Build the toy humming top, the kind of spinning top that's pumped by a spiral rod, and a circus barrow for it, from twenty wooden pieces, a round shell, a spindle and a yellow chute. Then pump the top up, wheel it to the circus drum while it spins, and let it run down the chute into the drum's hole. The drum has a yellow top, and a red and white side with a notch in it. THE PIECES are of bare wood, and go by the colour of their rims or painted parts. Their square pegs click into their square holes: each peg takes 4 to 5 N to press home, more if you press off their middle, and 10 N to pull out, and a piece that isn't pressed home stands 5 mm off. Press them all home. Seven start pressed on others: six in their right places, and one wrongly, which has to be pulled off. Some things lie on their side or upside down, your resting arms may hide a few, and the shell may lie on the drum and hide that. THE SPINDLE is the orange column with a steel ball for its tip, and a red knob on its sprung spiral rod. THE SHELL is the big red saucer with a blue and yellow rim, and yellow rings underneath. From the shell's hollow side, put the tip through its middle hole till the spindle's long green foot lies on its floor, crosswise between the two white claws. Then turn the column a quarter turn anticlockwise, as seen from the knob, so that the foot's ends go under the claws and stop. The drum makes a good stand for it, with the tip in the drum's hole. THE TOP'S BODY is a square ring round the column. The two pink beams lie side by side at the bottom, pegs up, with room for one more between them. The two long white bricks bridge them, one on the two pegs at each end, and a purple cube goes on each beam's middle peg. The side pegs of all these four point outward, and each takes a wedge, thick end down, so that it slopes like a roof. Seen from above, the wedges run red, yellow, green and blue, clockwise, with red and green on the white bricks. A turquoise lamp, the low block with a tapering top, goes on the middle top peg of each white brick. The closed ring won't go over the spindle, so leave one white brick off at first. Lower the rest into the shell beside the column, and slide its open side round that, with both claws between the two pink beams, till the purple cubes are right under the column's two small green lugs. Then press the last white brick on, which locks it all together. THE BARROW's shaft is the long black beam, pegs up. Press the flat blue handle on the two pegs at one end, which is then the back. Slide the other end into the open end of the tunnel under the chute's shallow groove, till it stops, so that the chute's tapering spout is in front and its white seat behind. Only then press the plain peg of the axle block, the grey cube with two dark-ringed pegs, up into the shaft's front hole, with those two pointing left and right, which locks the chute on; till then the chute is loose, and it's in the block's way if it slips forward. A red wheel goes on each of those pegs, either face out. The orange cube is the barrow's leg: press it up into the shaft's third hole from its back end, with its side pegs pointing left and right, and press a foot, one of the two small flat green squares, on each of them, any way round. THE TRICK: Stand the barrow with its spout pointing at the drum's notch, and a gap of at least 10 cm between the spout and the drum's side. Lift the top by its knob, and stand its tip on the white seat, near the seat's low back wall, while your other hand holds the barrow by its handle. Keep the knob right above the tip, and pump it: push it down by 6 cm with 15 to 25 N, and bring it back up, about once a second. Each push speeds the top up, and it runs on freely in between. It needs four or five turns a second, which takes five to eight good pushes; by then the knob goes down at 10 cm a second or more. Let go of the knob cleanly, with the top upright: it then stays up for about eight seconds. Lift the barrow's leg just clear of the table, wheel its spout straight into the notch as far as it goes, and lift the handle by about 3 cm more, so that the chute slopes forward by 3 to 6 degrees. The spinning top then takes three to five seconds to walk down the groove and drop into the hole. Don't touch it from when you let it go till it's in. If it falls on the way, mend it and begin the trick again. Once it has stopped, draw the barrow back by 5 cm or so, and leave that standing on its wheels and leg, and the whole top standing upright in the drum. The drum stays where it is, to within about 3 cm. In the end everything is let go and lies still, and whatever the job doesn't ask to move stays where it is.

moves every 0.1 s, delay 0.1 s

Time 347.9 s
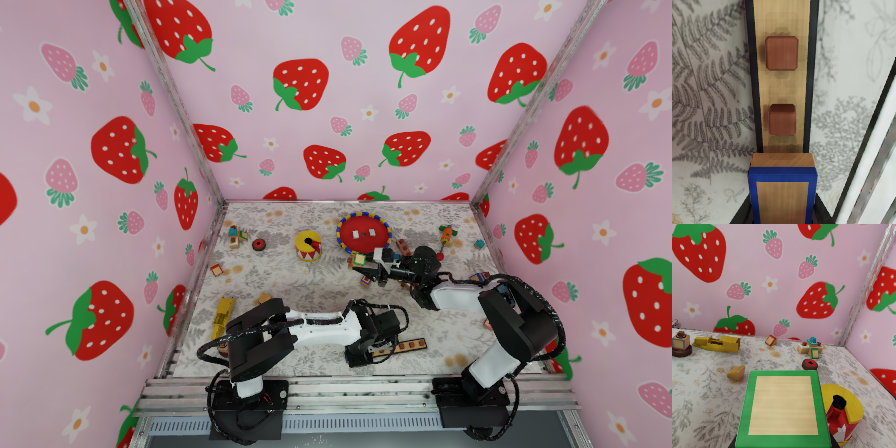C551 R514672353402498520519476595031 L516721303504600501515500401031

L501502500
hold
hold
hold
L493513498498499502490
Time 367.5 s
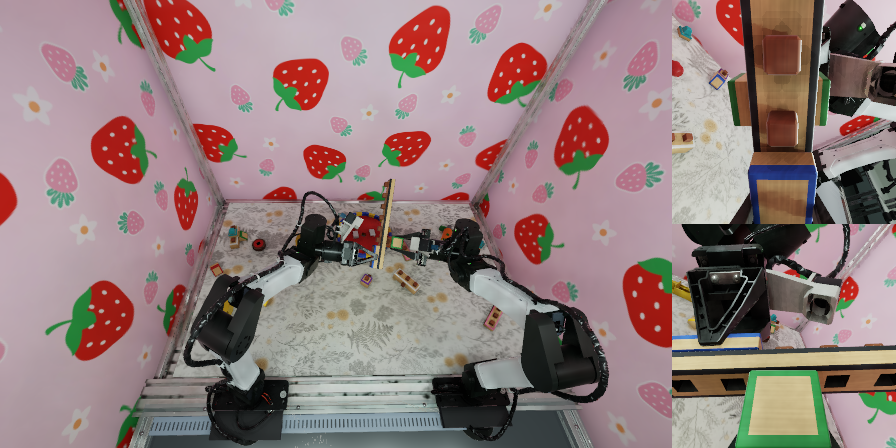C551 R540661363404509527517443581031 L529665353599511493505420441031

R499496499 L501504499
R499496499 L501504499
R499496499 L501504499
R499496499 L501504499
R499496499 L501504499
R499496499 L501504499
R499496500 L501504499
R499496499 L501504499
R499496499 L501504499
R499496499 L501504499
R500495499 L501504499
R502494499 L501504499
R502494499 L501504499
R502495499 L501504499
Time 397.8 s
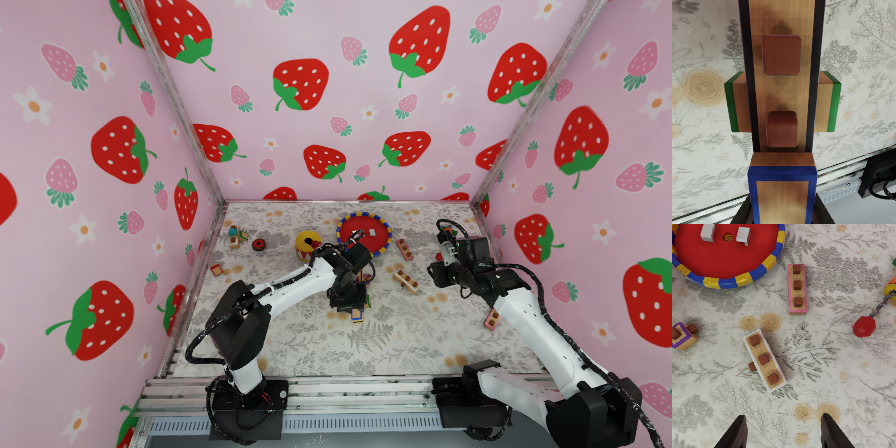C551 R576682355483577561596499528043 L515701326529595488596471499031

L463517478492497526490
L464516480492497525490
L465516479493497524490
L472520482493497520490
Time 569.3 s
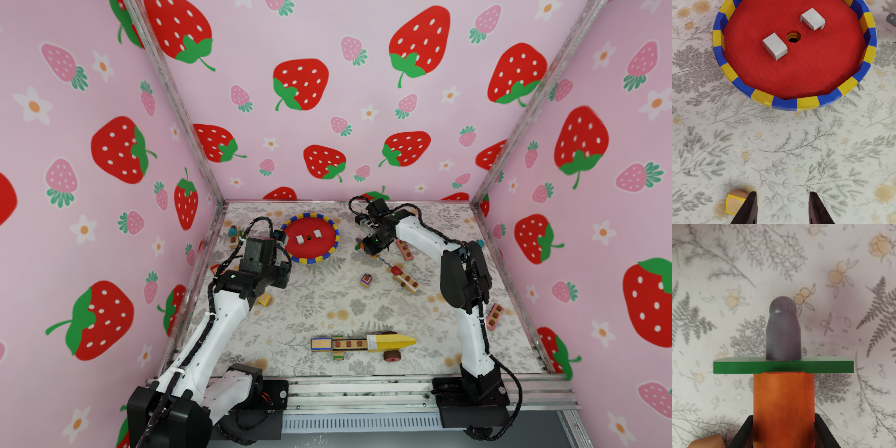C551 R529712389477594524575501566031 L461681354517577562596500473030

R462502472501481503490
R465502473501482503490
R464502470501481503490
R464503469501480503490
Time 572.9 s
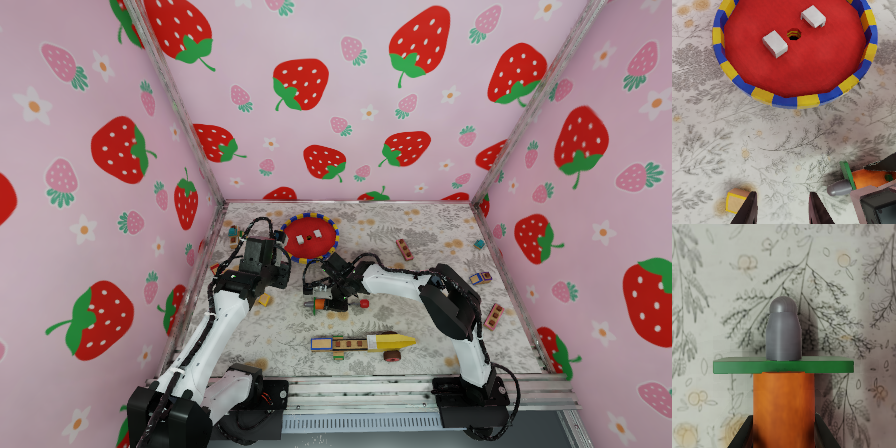C551 R492722342455589502499498600031 L461681354517577562596500473030

R502507497
R502507497
R503507497
R503507497
R503507497
R503506497
R503506497
R503506497
R503506497
R503506497498500498514
R503506497498500498513
R503506497498500498512
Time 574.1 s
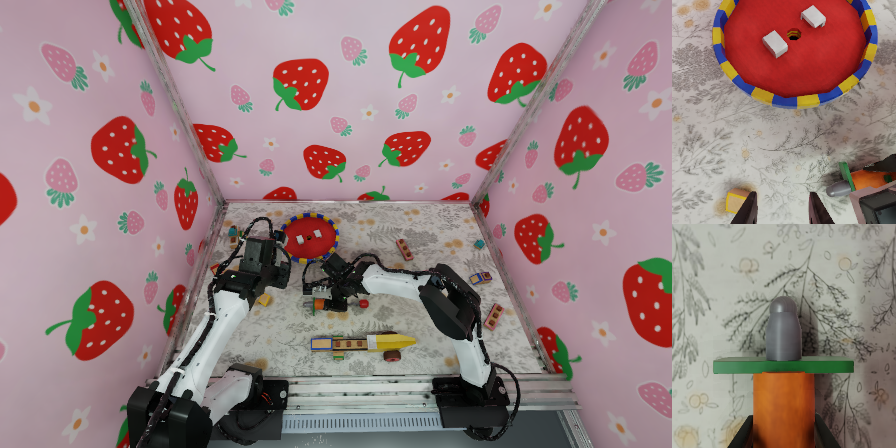C551 R492725341456590500499499600043 L461681354517577562596500473030

R502497501
R501492502
R501492502
R501493502
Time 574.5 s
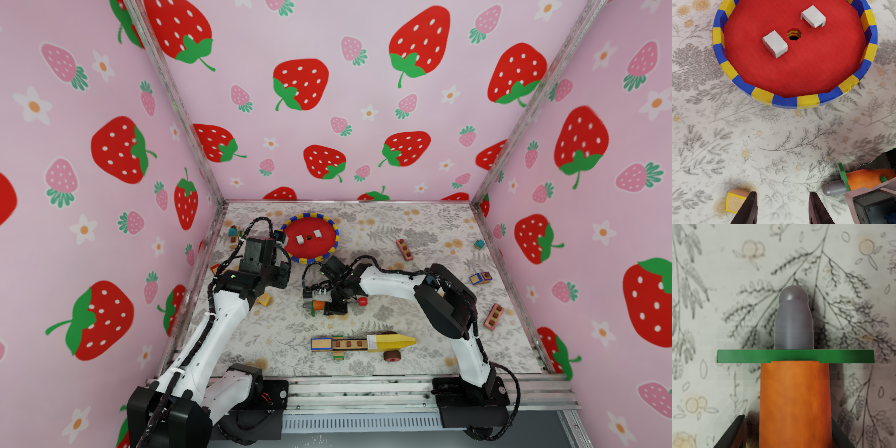C551 R492726341457590499498500600043 L461681354517577562596500473030

R501493502
R506482502 L502495499499503501500
R511471502 L504491497498506503500
R518462507502504502500 L510493496496512506519
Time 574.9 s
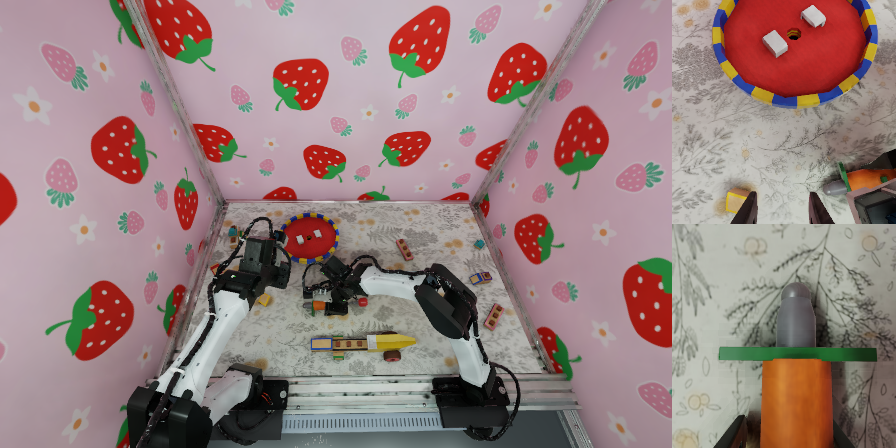C551 R494725340459591498498502600043 L461681353517577561596501473030

R522454517503508504500 L515497497494516508519
R518462518504507504500 L515504496493515508510
R520468521504510504500 L516509495492516508500
R524473520503513503500 L516509494493516507500
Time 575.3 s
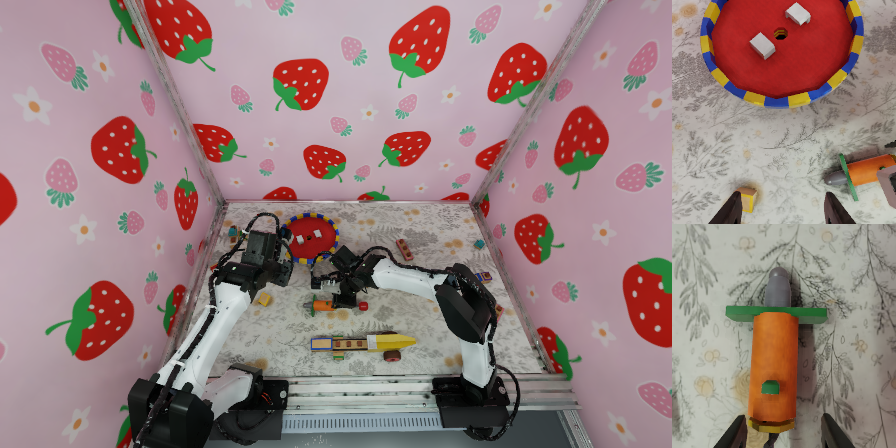C551 R500715344457590502505500600043 L464680353518581556592506462049

R529471523503516503500 L517508496494517507500
R531465527505518503500 L519510496494518507500
R532463529506519504500 L520511495494519508500
R532467525506518503500 L519511495494519508500
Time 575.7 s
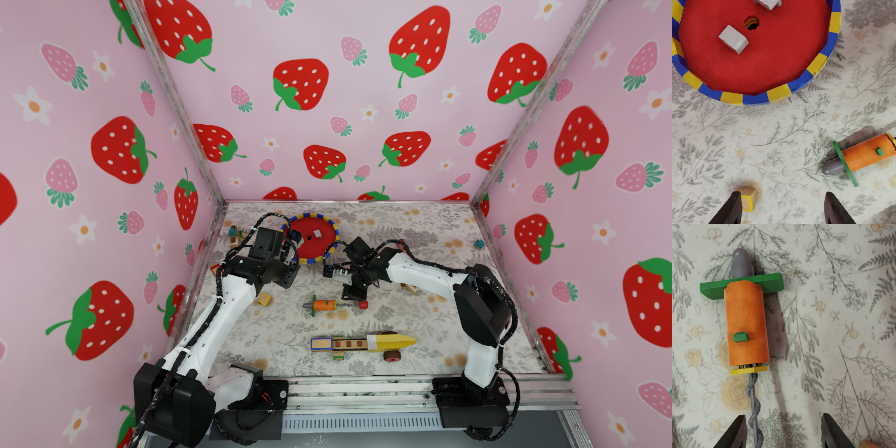C551 R510707349456590509520501598043 L468682353520585549585509449049

R535470523506519503500 L519511495494519507500
R537471522506520503500 L519511495494519507500
R535472521506519503500 L519511494494518507500
R536471521506519503500 L520513493493519507500
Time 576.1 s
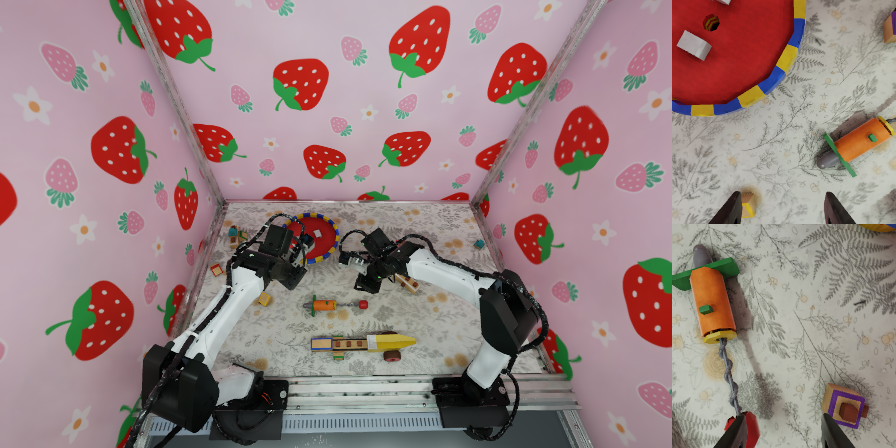C551 R521700353457589518538499593043 L473686352522588541575512435049

R537471520506520503500 L519514493493519507500
R536475517506519502500 L518513493493518506500
R538475515506520503500 L519514491493519506500
R539475513506520503500 L519514490493520506500
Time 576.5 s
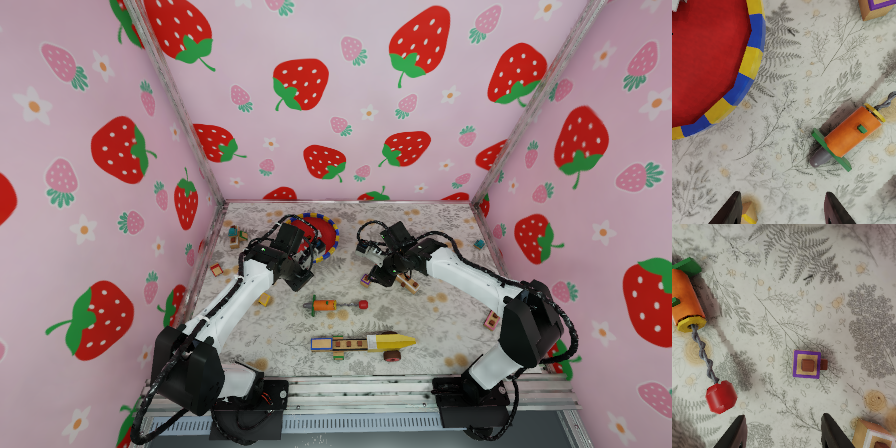C551 R532694357460587527553498585043 L477689351522592533564512424049

R537477512506519503500 L518514490493519506500
R538476512507520503500 L518516489493519506500
R540477510507520503500 L519517488493520506500
R536480509507518502500 L517515489493518505500
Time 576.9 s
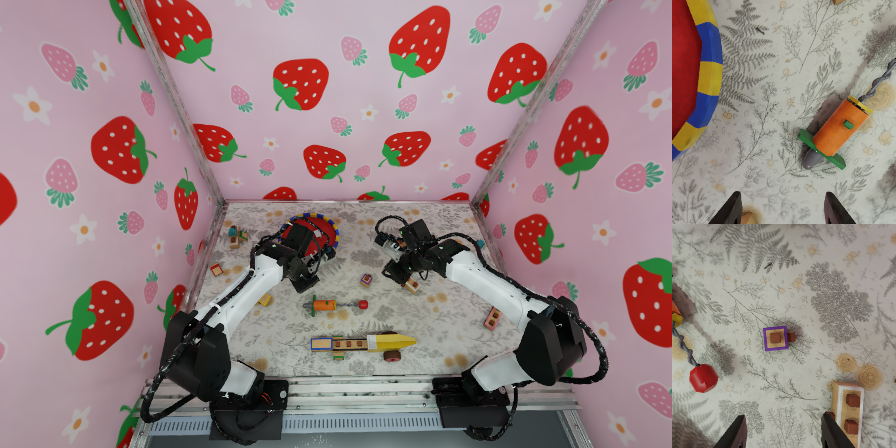C551 R544689358463586536568498573043 L482693350522594525549512414049

R538480508507520503500 L518517488492519506500
R539481506507521503500 L519518487492521506500
R535484506507519503500 L517517487493519505500
R538483505508520503500 L517520485492520505500
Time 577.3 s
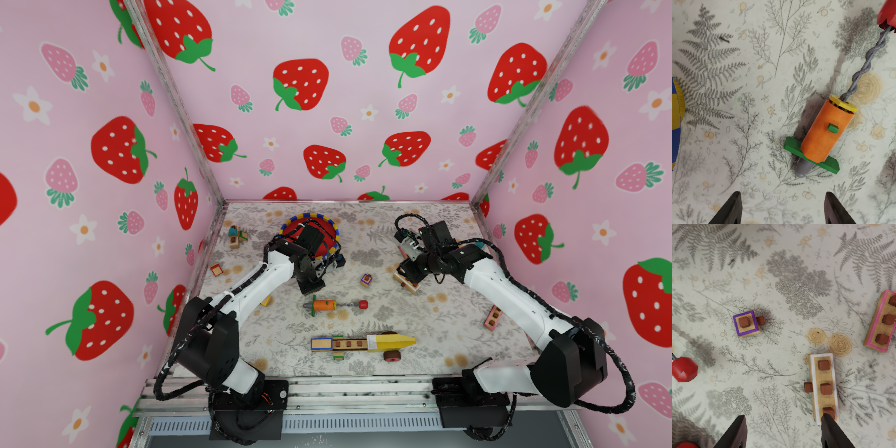C551 R556685357469584544580499560043 L487698348521596517533510406049

R537484504508520503500 L516520485492519505500
R534486504507518502500 L515519485492518505500
R530487504508517502500 L514520485492517505500
R526490504507515502500 L512518485493515504500
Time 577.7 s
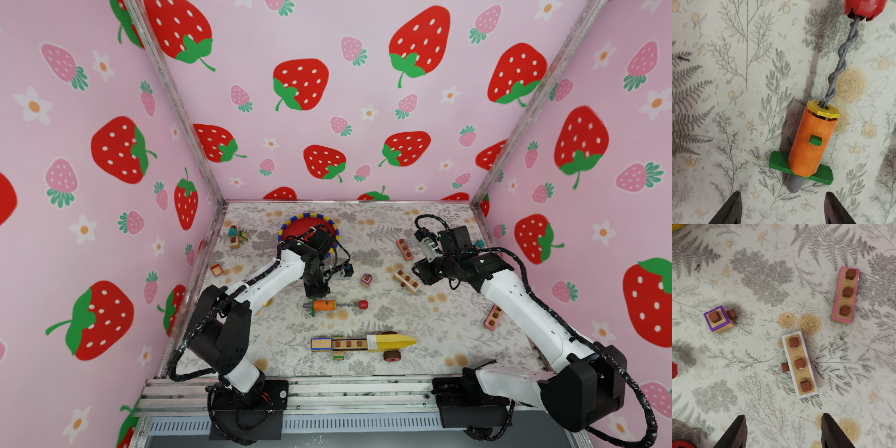C551 R565682355474582551589499546043 L491703346519598510518507402049

R525493504507514502500 L511517486493514503500
R522490506508513502500 L510516487493512503500
R516490507507510501500 L508513489494510502500
R512491509507508501500 L508512490495508502500
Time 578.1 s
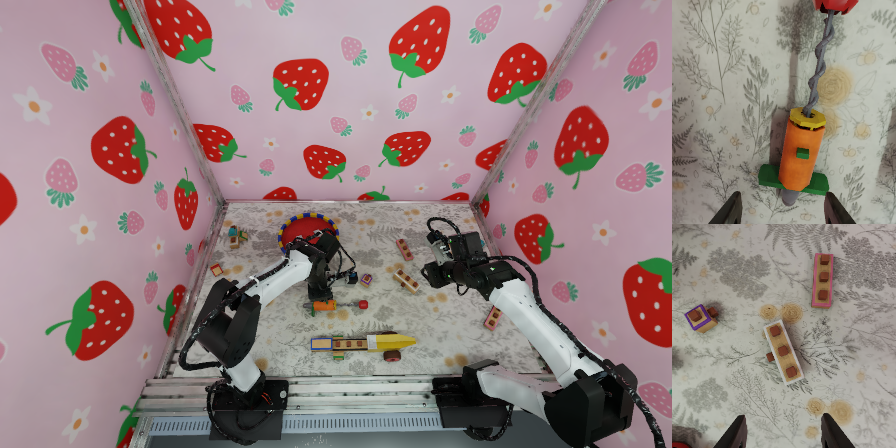C551 R571683353479581554593501536043 L493708344517598505508504400049

R510493510507507500500 L507511491496506501500
R511495509507507500500 L507512491496506501500
R510494509508507500500 L506514491495506501500
R511492511509507500500 L506517490495506502500
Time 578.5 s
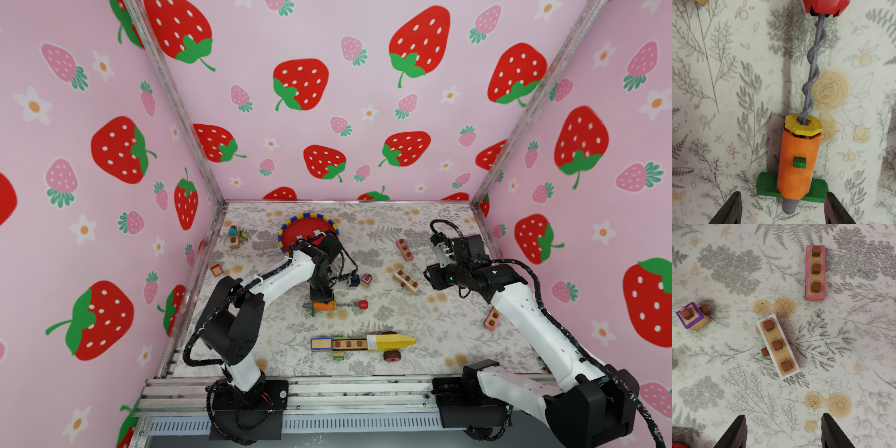C551 R573685352480582553594501533043 L494708344517598505505504400049

R509490512510506500500 L505516489495505502500
R507488514509505500500 L504513489495504502500
R505487515509504500500 L501511489495503502500
R504486515509504500500 L500511488495503502500
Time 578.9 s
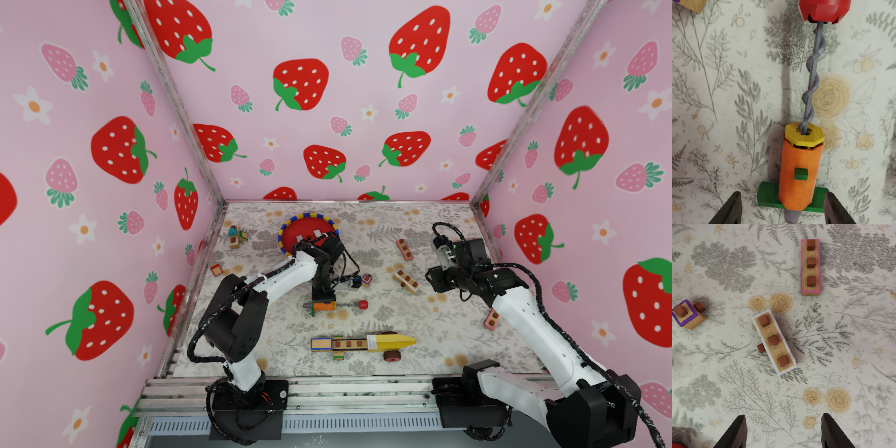C551 R574686351481582554595501531043 L495710344517598504503504400049

R504486515509503500500 L500511488494503502500
R504486515509503500500 L500511488494503502500
R503488513508503500500 L499510488495503502500
R502490510507502500500 L498507490496502502500
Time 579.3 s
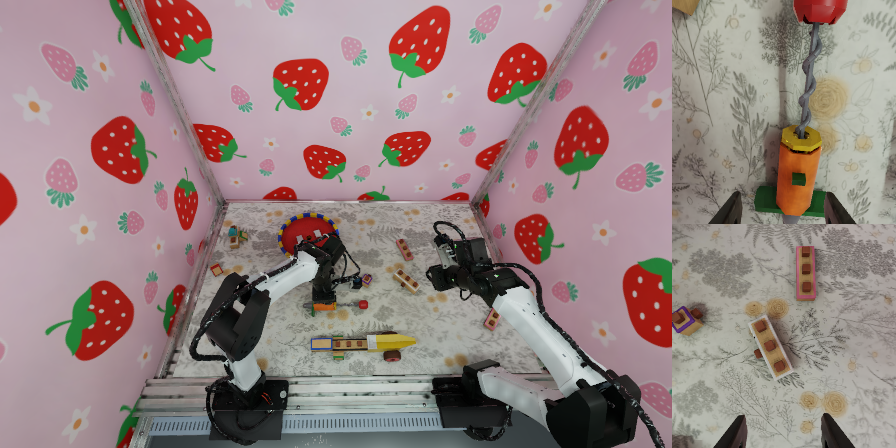C551 R575684353482580558596500529043 L496712343516599502501502400049

R501493507504501501500 L498503493497501501500
R500496503 L499501497
L499501498
hold
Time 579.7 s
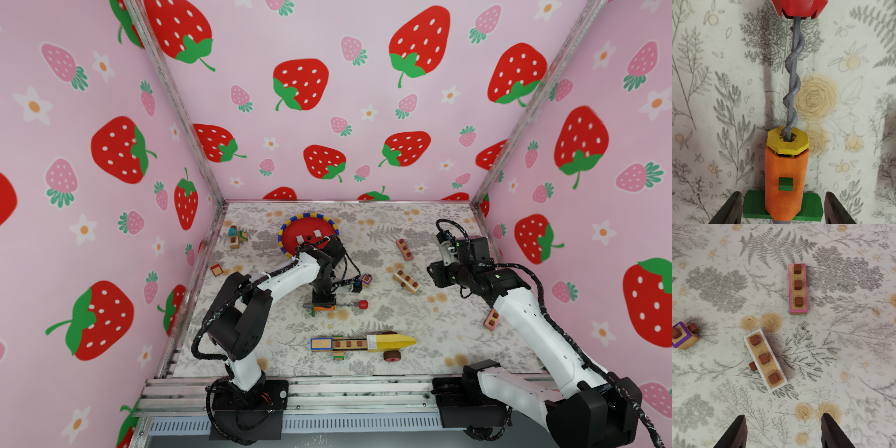C551 R576682355483577561596499528043 L496713341516599499500499400049

hold
hold
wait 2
L501505501501503500500
L502510501502506500500
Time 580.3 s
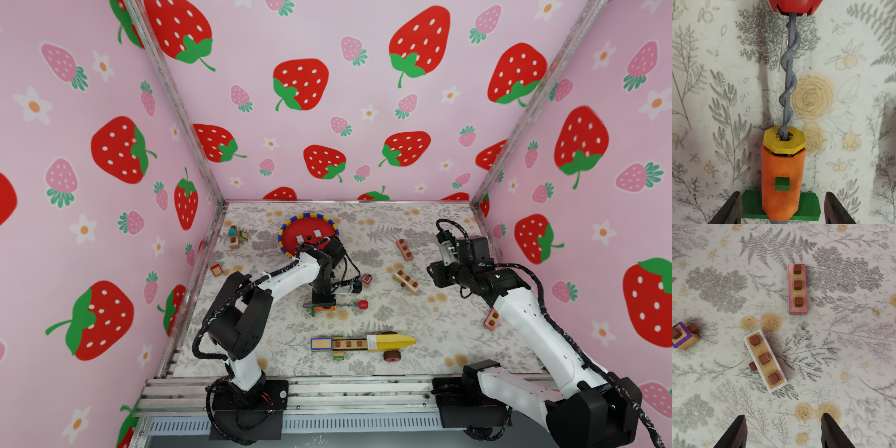C551 R576682355483577561596499528043 L495713341515599499500499400049

L503516502502506500500
L504518502502505500500
L505517503503503499500
L505513504503502499500
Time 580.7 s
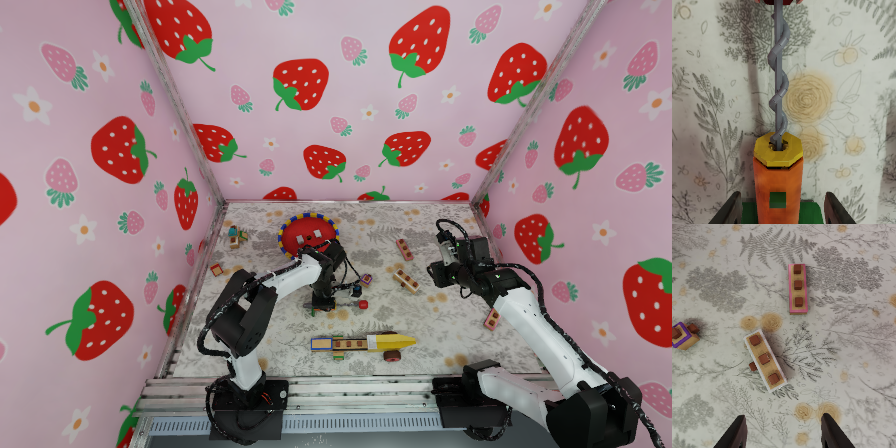C551 R576682355483577561596499528043 L495717340514599497496498400049

L505510505503501499500
L505509505503501499500
L504510504503501499500
L504510503
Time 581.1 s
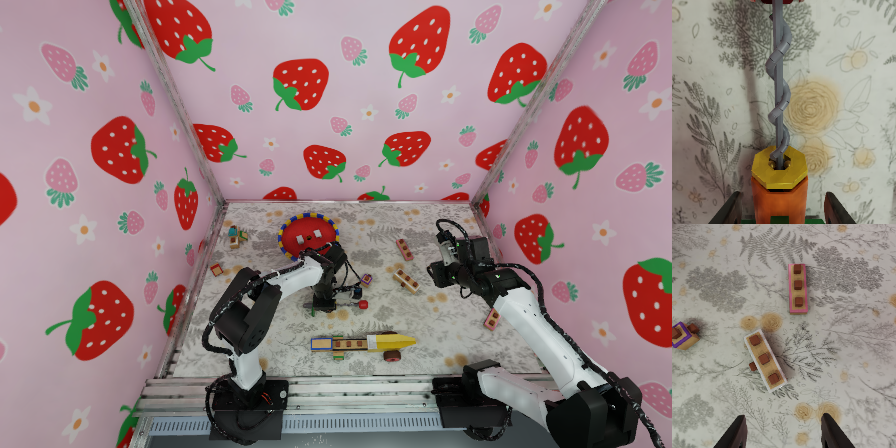C551 R576682355483577561596499528043 L496721340515599498495499400049

L504509504
L503506504
L503504504
L502503503
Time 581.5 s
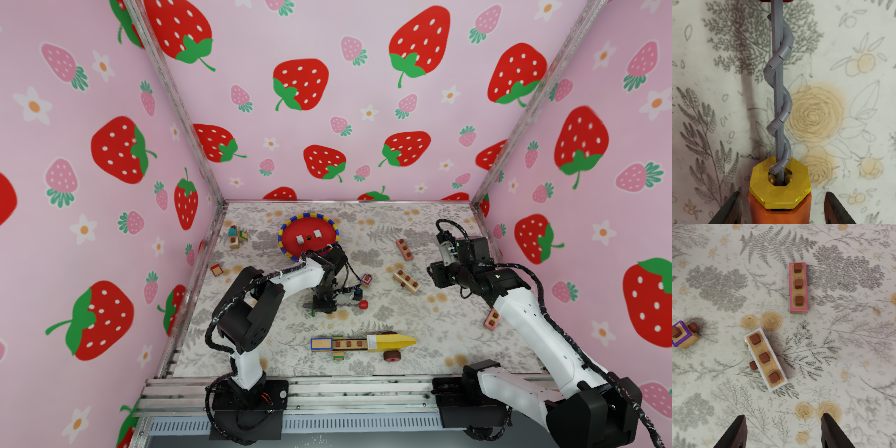C551 R576683355483578561596499528043 L497722341515599498494499400049

L501502502
L501502502
L501502502
L501501502
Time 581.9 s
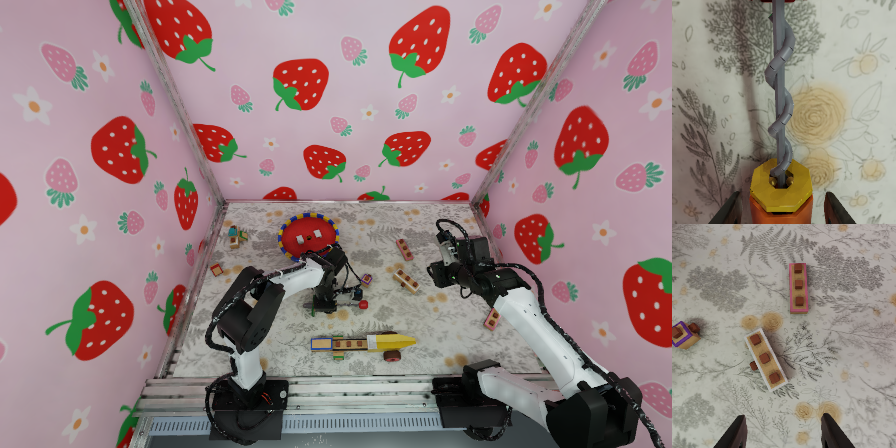C551 R576682355483578561596499528043 L497723341515599498494499400049

L501501502
hold
hold
hold
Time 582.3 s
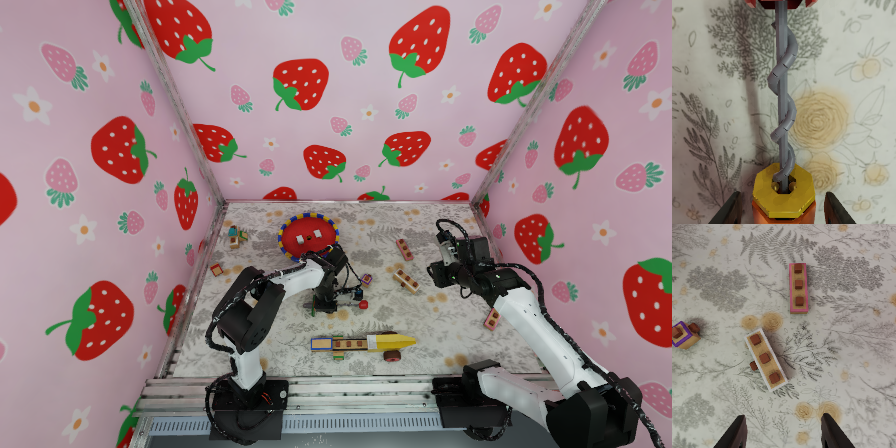C551 R576682355483578561596499528043 L497723341516599500494501400049

hold
L499500500500500501460
L499500500500500500460
L499500500500500500470
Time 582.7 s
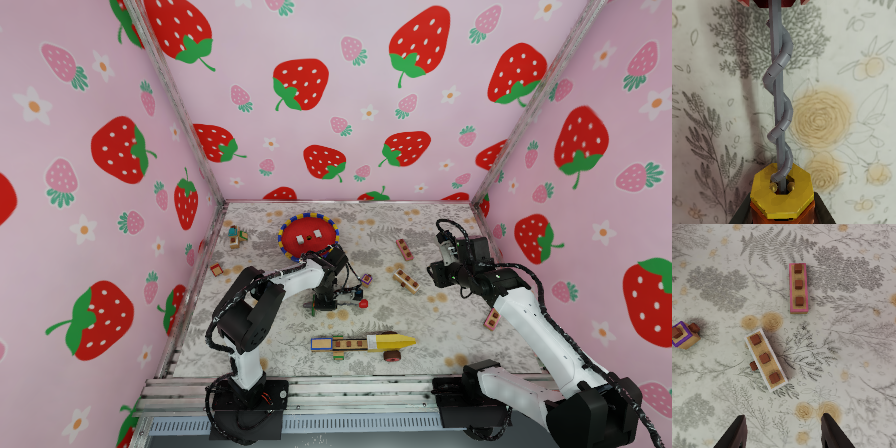C551 R576682355483578561596499528043 L497723341515599500494501400032

L500500500499500500469
L501488501500500500469
L502476503
R495498505499499502500 L505462507500499499490
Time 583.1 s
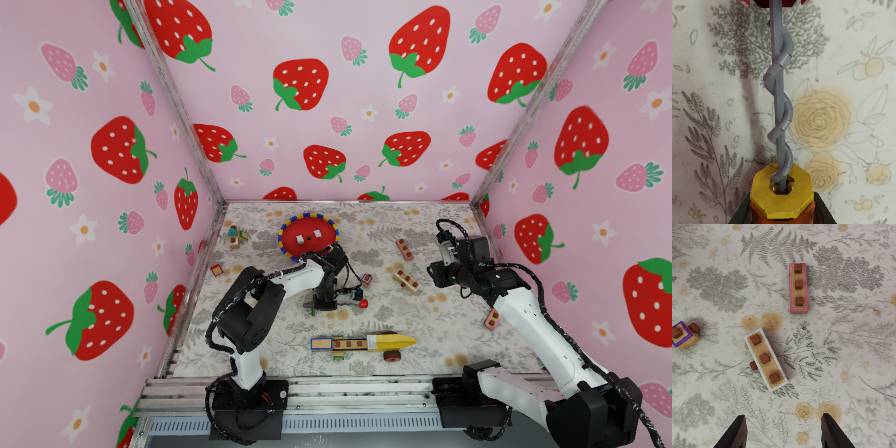C551 R576682355483578561596499528043 L497723341515599499494500400032

R489497510498498505500 L509450513502498497490
R484495514498498507500 L510444515502498496490
R479495517497497511500 L507444514502495494490
R475493520496496513500 L506444513502493492490
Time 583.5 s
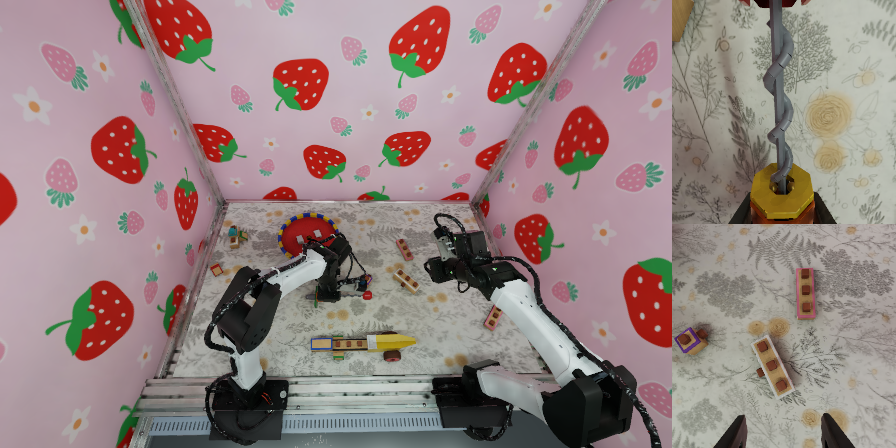C551 R572681359478578558596505529043 L501711346517599501494503400032

R471491524496496515500 L506443512501492490490
R477492518498497512500 L504454509501492492490
R474493519497496514500 L506454514502490488490
R470493522496495516500 L507454518502488485490
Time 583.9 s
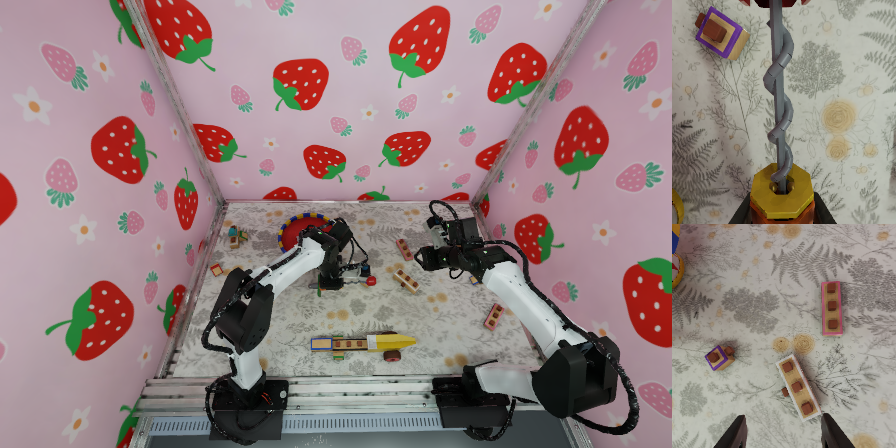C551 R566680365467578553593518531043 L503700350522598504499504400032

R469493524496495515500 L508453521503487484490
R467494526495495517500 L510451527505486481490
R465494526494495518500 L512454528505486480490
R469494523495495517500 L510459525505487481490
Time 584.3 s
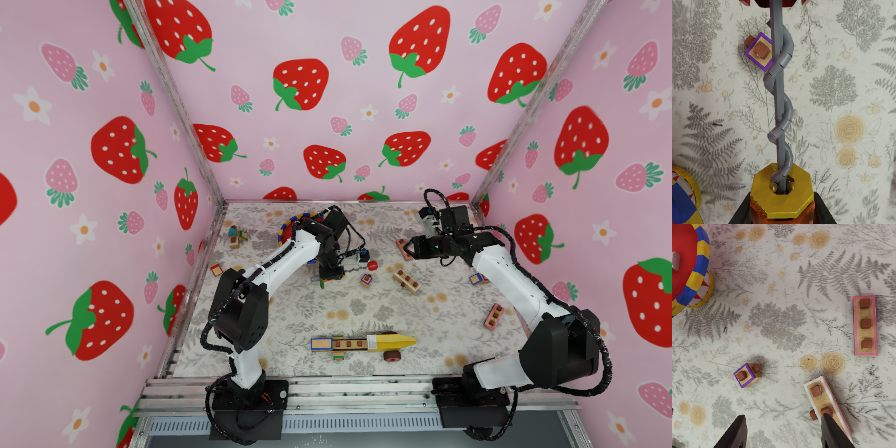C551 R557679374454576547588533533043 L504693356532595508511504401032

R467496523494494518500 L512458532507487478490
R465498523493494519500 L513457537509486476490
R469497520494494516500 L512458534509488478490
R467500521493494517494 L512456538510488477490
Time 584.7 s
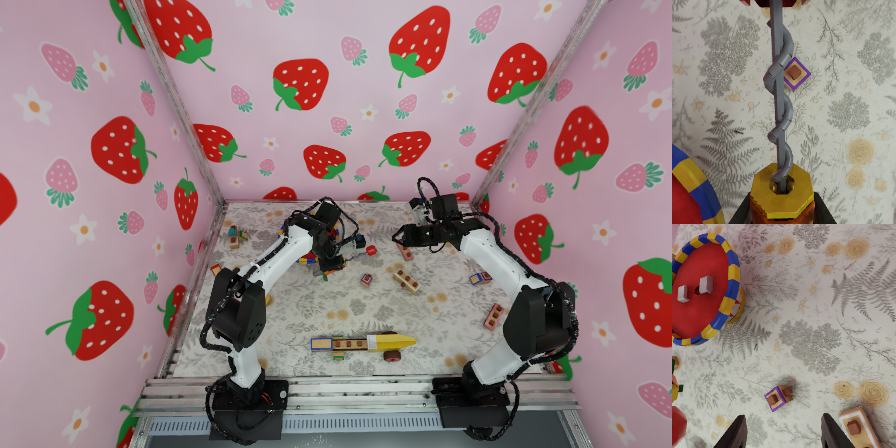C551 R548679383441571540581549532043 L505689364543589514524504403032

R466500521492493519494 L512454541511488475490
R471499518493494516500 L511457536511490477490
R469503518492493518500 L508455541512490475490
R467505518490492519500 L507455543512490473490
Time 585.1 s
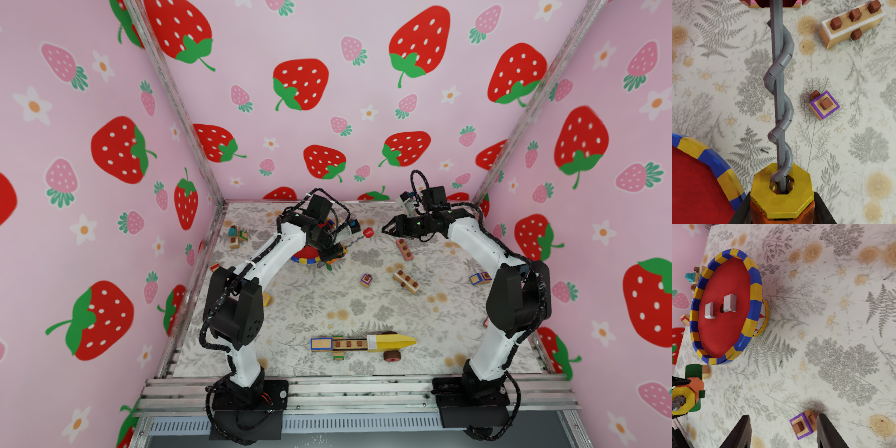C551 R541681390430564532572563530038 L506684373554581524535505406032

R463507522489491522500 L502455547513490471490
R462512522487490522500 L498457548513490469490
R463514517486489523500 L495458547514491469490
R464513514486488523500 L493457546515493468490
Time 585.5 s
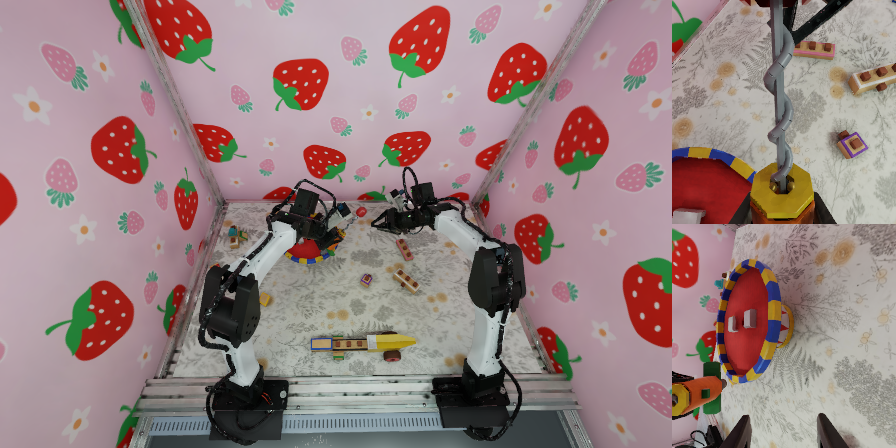C551 R533685398419555522559577526038 L504679384565568535546503411032

R465515510485488523500 L489455543516495468490
R466516507485487522500 L485454541518496468490
R468519503484487522500 L479455535519498469490
R470521501484486521500 L476455530520500471490
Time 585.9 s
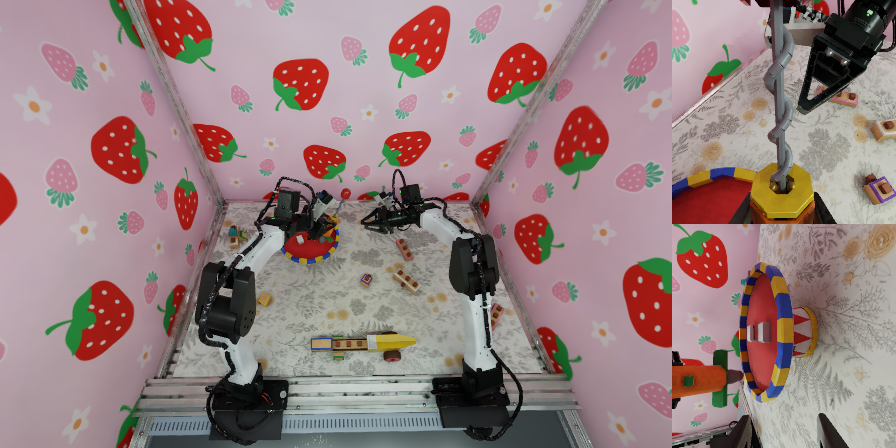C551 R523694406408537507538591516038 L497675396576544549556496417032

R472522497484486520500 L473456522521503473490
R474522494485486519500 L472458515522504476490
R477515490488488515500 L472466506522506479490
R479508489492490512500 L472472500522507482490
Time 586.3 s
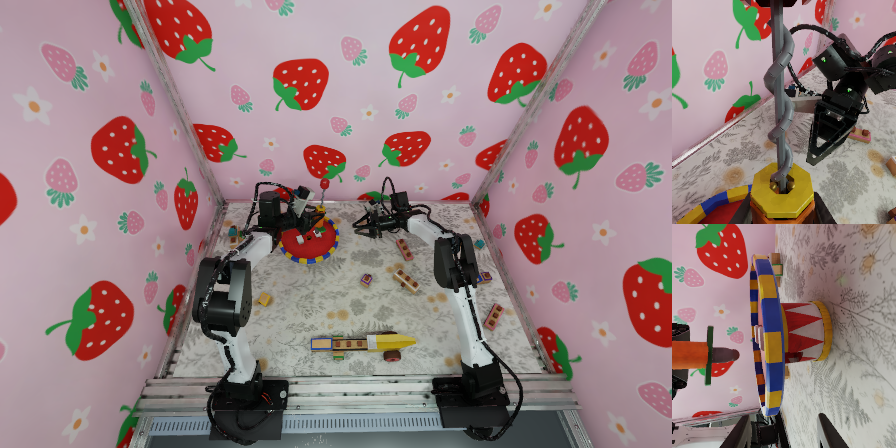C551 R516703407403522494522598504038 L486673403581521555557492418032

R485499491496492508500 L482472497519507487490
R490494493499494506500 L487477494518506491490
R494497494500495504500 L491479492517506494490
R497501493499496503500 L491486492515505495490
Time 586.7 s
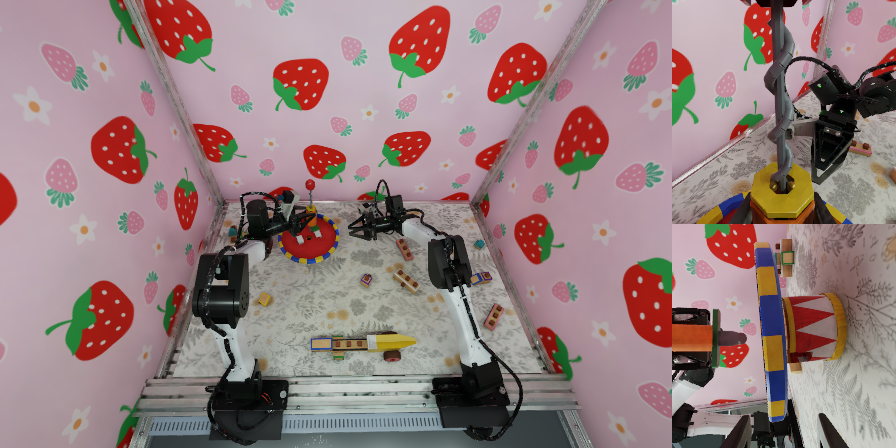C551 R513702406402517489516599503038 L482673402585507553553494416032

R497504493499497502500 L488491494512504496490
R497505493499497502500 L491492495511503497490
R497506494499498501500 L494489496510502498490
R498507494 L496489496510502498490
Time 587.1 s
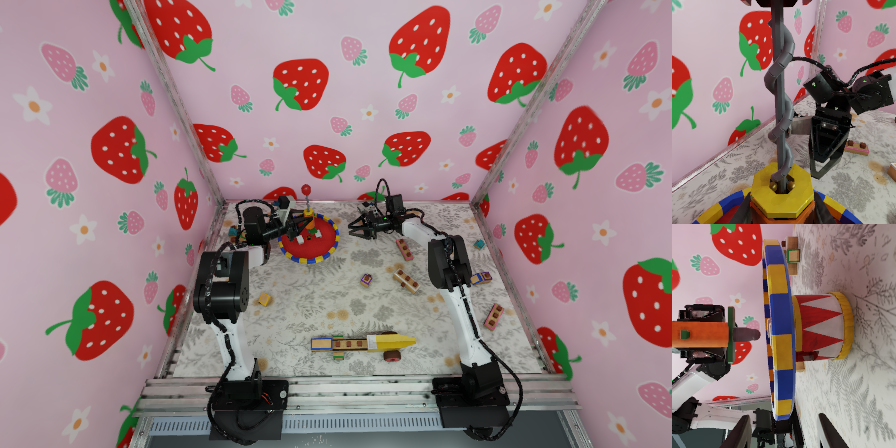C551 R513701406402515488514599504038 L479676401586503551551496414032

R499508495 L495491497509501499490
R500506497 L495493497508501499490
R500503499 L494494498507501499490
R500501500 L494491499507501499490
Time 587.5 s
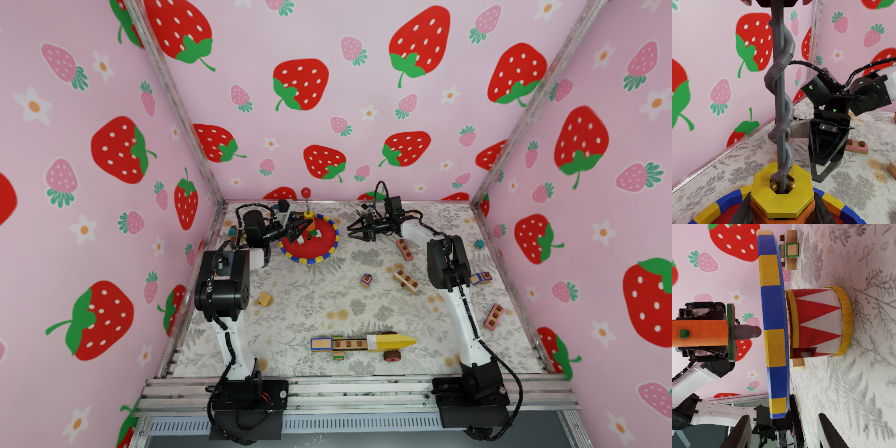C551 R513703405402515487514599502038 L479678400586501551551497414032

L495488499507501499490
L495487499506500499490
L496486499506500499490
L496487499506500499490
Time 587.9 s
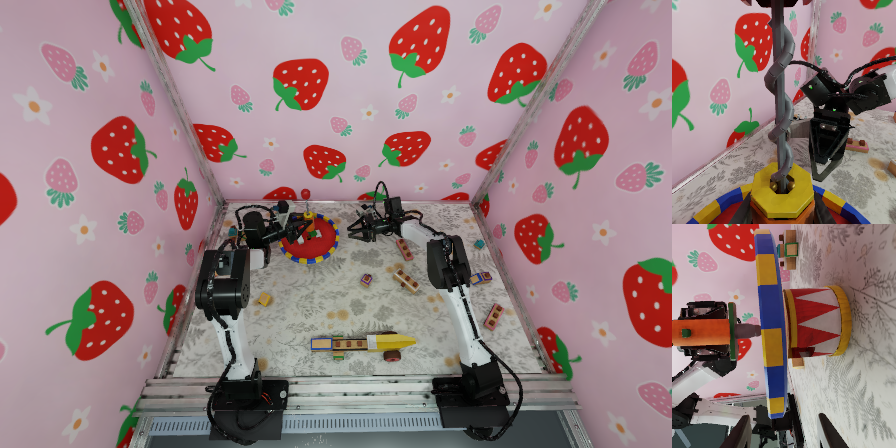C551 R513703404402515487514599502038 L479678400586501550550498414032

L495486500506500499490
L496487500505500500490
L497490500504500500490
L499493500
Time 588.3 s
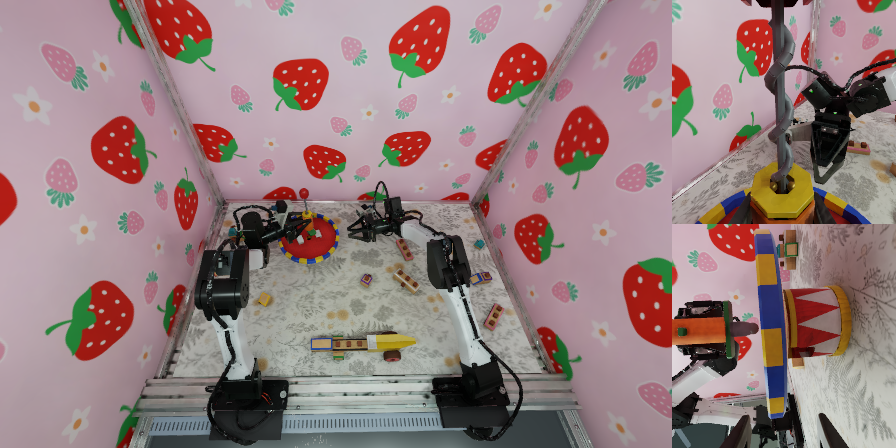C551 R513703404402515487514599502038 L478677400586499551551500414032

L500493500
L500494500
L500495500
L500496500
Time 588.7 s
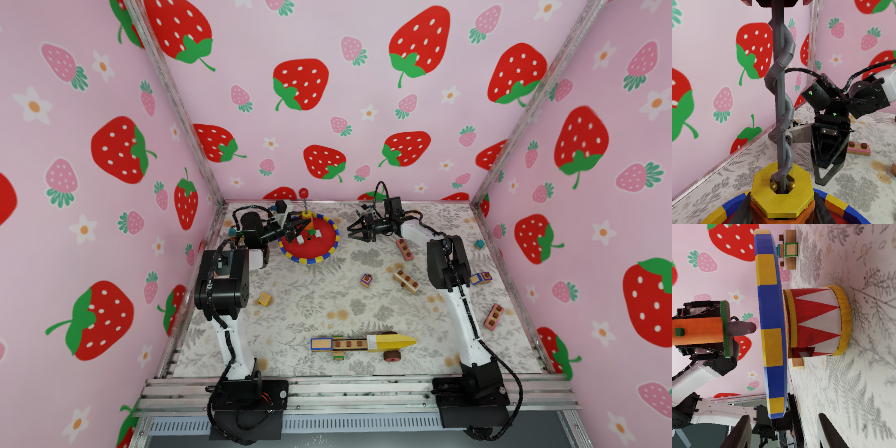C551 R513703404402515487514599502038 L478676400586498550550501414032

L500496501
L500496501
L500496500
L500496500
L500496500
L500496500
L500496500
L500497500
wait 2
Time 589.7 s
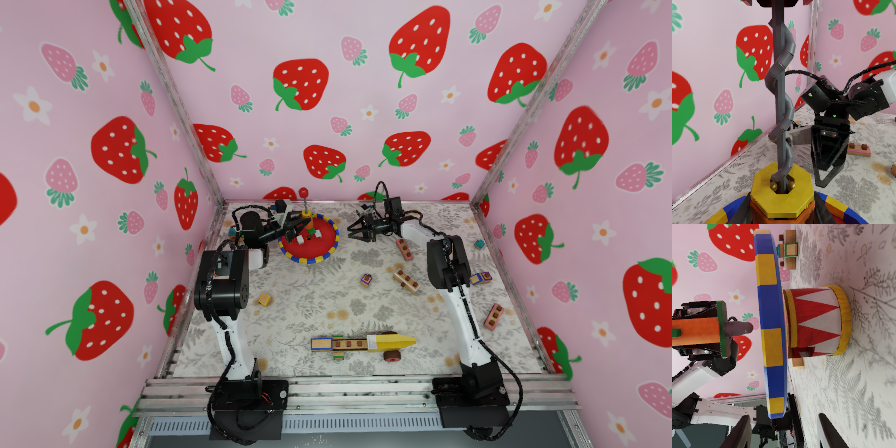C551 R513703404402515487514599502038 L478675400586497550550502414032

hold
hold
L499505500499500501490
L497509498498500502490
L496512498498500503490
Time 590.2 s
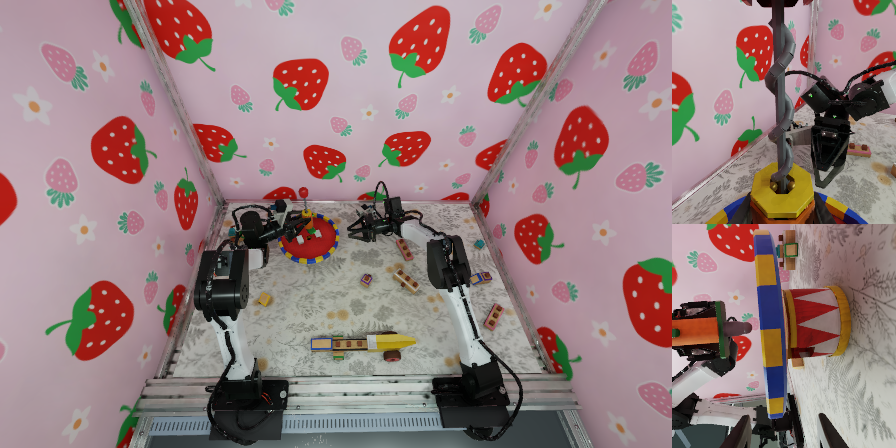C551 R513703405402515487515599502038 L478675400586498550550502414032

L496513497498500504490
L497514497499500503490
L499515497
L500516497
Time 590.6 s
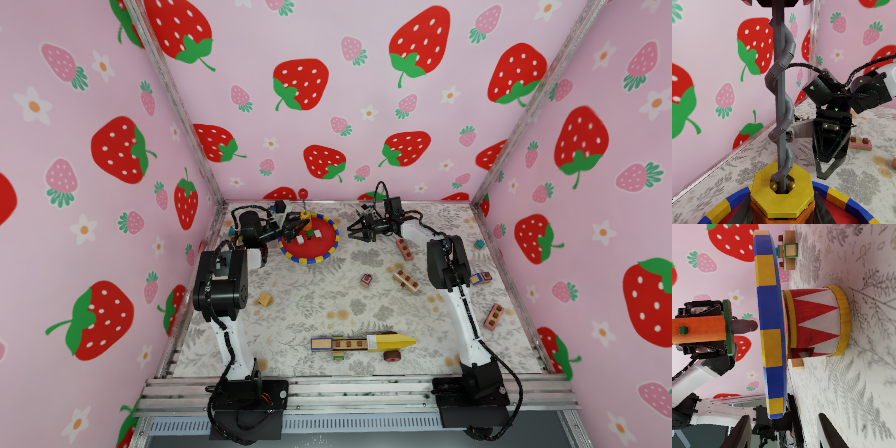C551 R513703405402515487515599502038 L477677400586500551551502414032

L500518497
L500521497
L500523497
L500528497
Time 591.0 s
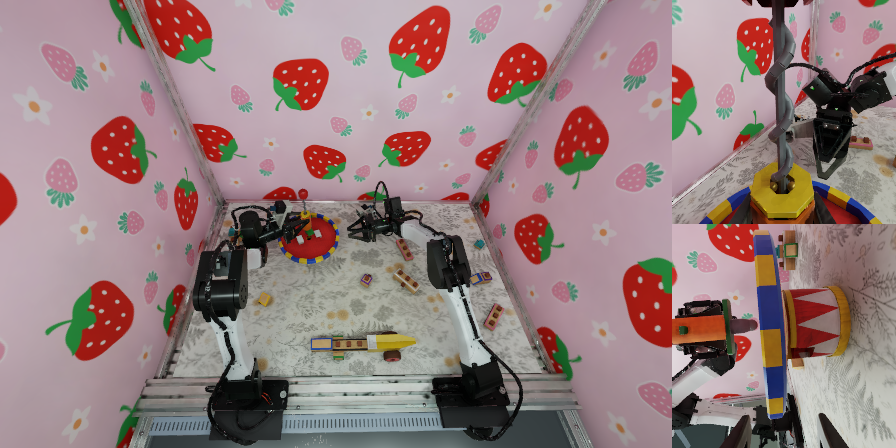C551 R513703405402515487515599502038 L477676400586500551551503414032

L500534497
L500539497497500501490
L500540497496500501490
L500536497
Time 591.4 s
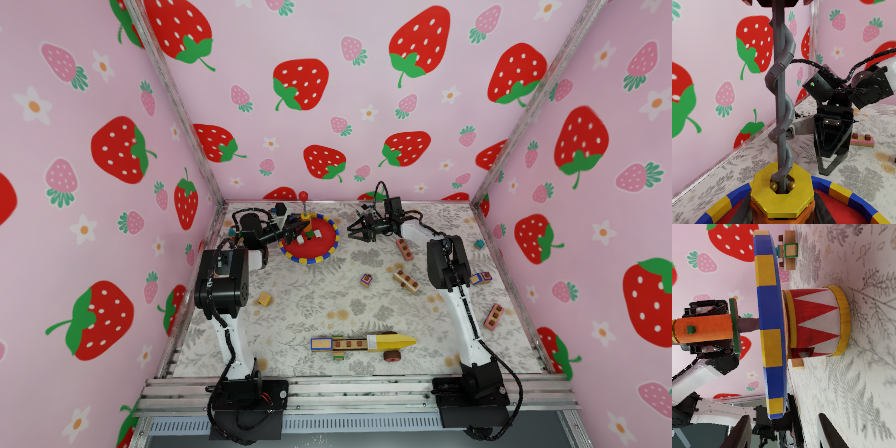C551 R513703405402515487515599502038 L477681400586500551551503414032

L500530497
L500529497
L500530496
L500531496
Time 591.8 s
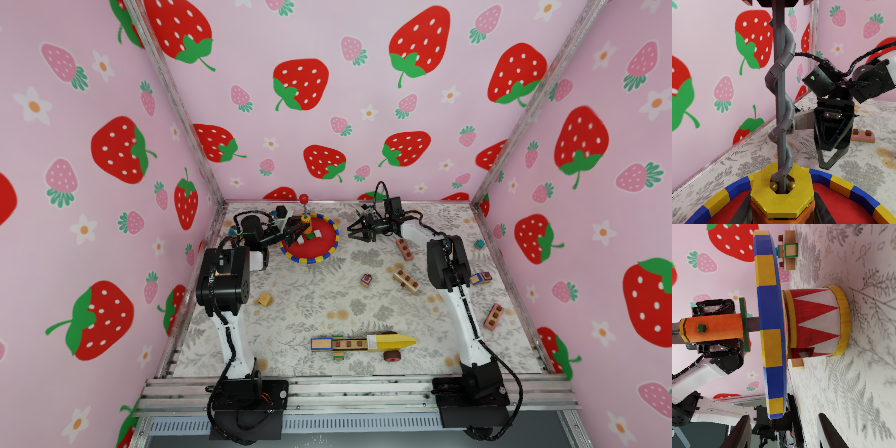C551 R513703405402515487515599502038 L477682400587500550550504414032

L500533496496499500490
L499536497493499500490
L499535497493499500490
L499535498492498500490
